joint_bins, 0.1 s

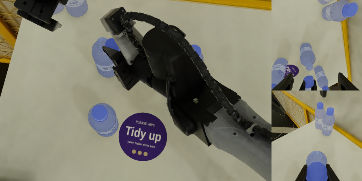R joints 45 96 60 10 -8 -3, 334 56 186, 53 72 -45, 80 -60 -2, 30. L joints -23 112 122 -85 -1 -93, 376 150 245, 24 -9 -97, 91 -34 25, 73. Camera 92 -22 701, 29 4 -96, 13 -99 0

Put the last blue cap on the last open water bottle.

128 127 128 127 128 128 0 128 126 125 129 128 129 203
